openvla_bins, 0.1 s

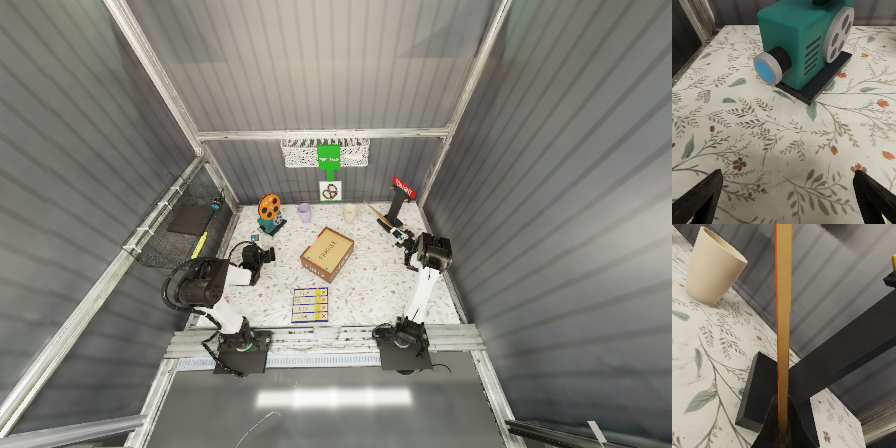R 307 25 1033, -48 -66 59, 66 -71 -25, 4. L -374 127 997, -14 -36 92, 99 -8 12, 94. Camera 901, -2 -63 -78

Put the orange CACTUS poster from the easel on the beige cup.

124 124 128 134 138 121 0 128 128 128 128 128 128 255
